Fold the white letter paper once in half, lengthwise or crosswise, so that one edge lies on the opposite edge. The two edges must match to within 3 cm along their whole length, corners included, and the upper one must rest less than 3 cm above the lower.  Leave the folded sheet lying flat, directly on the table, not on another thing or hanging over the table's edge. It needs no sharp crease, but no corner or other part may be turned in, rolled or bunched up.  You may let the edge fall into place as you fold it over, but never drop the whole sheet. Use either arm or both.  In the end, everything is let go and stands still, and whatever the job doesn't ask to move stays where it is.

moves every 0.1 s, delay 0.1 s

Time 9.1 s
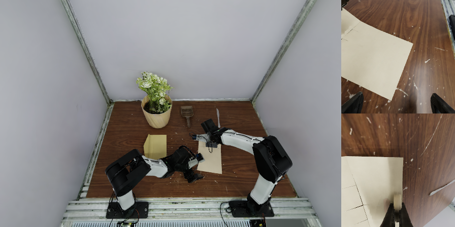C549 R563714376514587546509452587009 L543715327582556513520493402095

R500481511509503504493 L509498500501501497500
R500483508508503503493 L508498499501501497500
R500483508508503503493 L509498498501501498500
R501483508507503503493 L509498499501501497500
R500484507507502503493 L508498500
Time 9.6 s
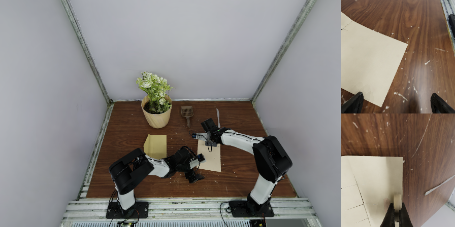C549 R563713377514587548509451586009 L546716326583555512518493402095

R500484507507502503493 L506498501
R500484507507502503493 L504496501
R500484507507502503493 L504495501
R500484507507502503493 L503495501
R500485506506502503493 L503495501
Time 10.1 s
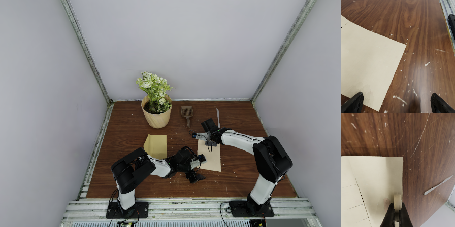C549 R563712377514586550510449585009 L546716326583555512518494402095

R501490505504502502493 L503496500
R501496502 L503496500
L503496500
L502496501
L502496501
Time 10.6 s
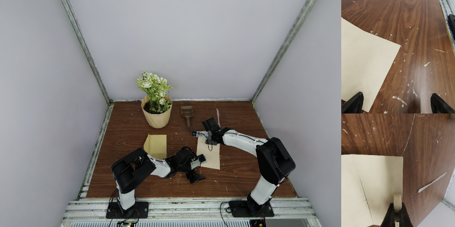C549 R563709378513584553512446583009 L546716326583554512518494402095

L502497501
L502497501
L501497500
L501498500
L501497501
L501498500
L501498500
L501498500
L501498500
L501498500
L501498500
L501498500
hold
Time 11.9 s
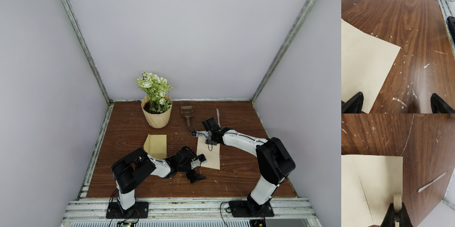C549 R563709379513584553512446583009 L547715326584553512518494402095

hold
hold
L501506500
L503513499500498500500
L501517499
L497519499
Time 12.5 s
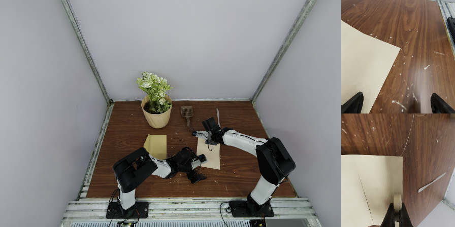C549 R563709379513584553512446583009 L548718325584553511518493402095

L495512501
L495508502
R498491491504500499493 L495506502
R497482482508500498493 L494507502
R495474472506500499493 L494508501500498503500
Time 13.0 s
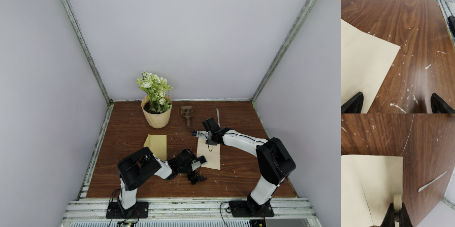C549 R563709376514583554511445583009 L549719325585551512518494402095

R491468468503500501493 L493509501500498503500
R495477478 L493509501500498503500
R498487471495502500493 L493508501500498503500
R498491464491502500493 L493509501500498503500
R497492469492501500493 L493509501500499503500
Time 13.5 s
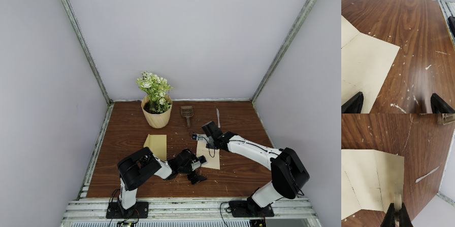C549 R560701366513583555512444582009 L549719326585551512518494402095

R495489466492501501493 L494509501500499503500
R494490464491501502493 L494508500500499503500
R492490459492501502493 L494508500500499503500
R492489458493501502493 L494508501500498503500
R494491464495501502493 L481499499500498496500
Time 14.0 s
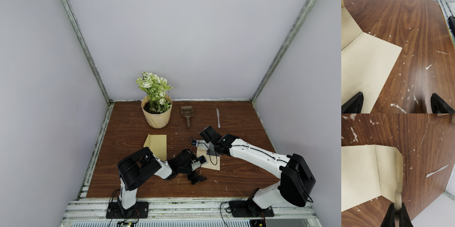C549 R558697352512586549512450586009 L549719326585551512518494402095

R497495471496501501493 L469490498501499490500
R499498480497502500493 L470488497501499489500
R501503482500502499493 L468482503501499492500
R501507482503501498493 L468479506501500494500
R501508481505501497493 L460477506502501496500
